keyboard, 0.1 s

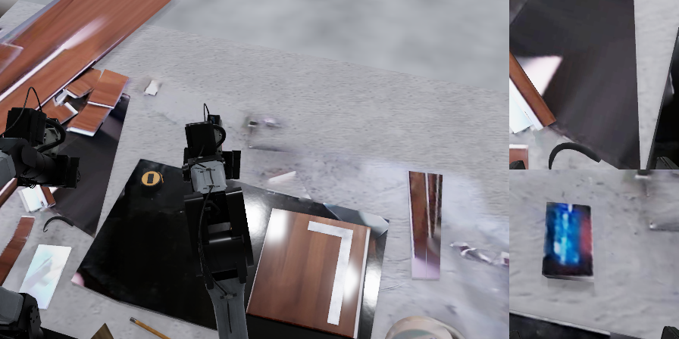R -98 958 771, 6 72 69, 100 0 -8, 87. L -445 896 677, 1 89 46, 100 1 -4, 82. Camera 1035, 0 79 61, 100 0 0

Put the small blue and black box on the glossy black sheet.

R> a2 f1 w8
